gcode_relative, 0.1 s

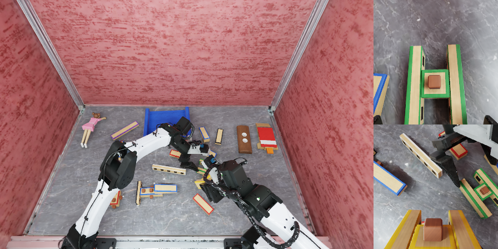R 195 -146 170, 53 46 -71, 61 -79 -6, 63. L 344 -123 56, -24 -67 -70, -93 36 -2, 89. Camera -126 -62 893, 64 0 -77, 0 -100 0

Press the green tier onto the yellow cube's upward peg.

T1 G91 G1 X0.0 Y0.0 Z0.0 A0.0 B0.0 C0.0 S22.4
T2 G91 G1 X-0.6 Y-1.7 Z-2.4 A0.3 B-0.1 C-0.1 S89.8
